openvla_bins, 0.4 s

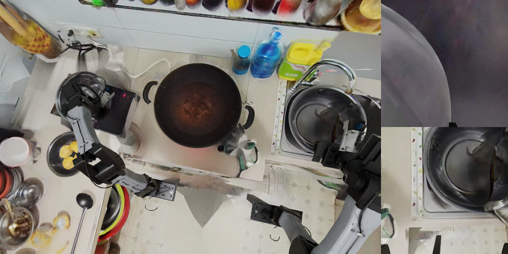R 448 64 690, 19 -31 93, 97 18 -14, 92. L -401 -76 995, -1 -2 100, 82 57 2, 11. Camera 1042, -10 -20 -98

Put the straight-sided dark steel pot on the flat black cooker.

128 128 128 128 128 128 255 128 128 128 127 127 128 117
